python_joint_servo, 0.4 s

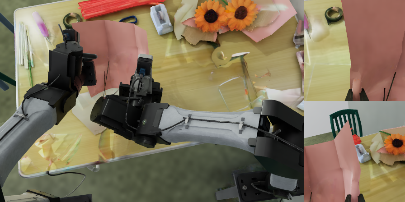R joints 67 109 78 -23 73 59, 314 13 196, 95 -22 -24, -25 -96 -9, 8. L joints -24 85 52 -11 -15 -13, 388 187 138, 74 -5 -67, -8 -100 -1, 8. Camera -25 22 852, 36 -3 -93, -13 -99 -2
right.servo_j([1.163, 1.910, 1.365, -0.405, 1.270, 1.025])
right.gripper.move(0.008)
left.servo_j([-0.411, 1.477, 0.899, -0.185, -0.256, -0.221])
left.gripper.move(0.008)

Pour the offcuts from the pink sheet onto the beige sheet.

right.servo_j([1.014, 1.835, 1.245, -0.129, 1.149, 0.691])
right.gripper.move(0.002)
left.servo_j([-0.431, 1.696, 1.135, -0.201, -0.272, -0.225])
left.gripper.move(0.002)
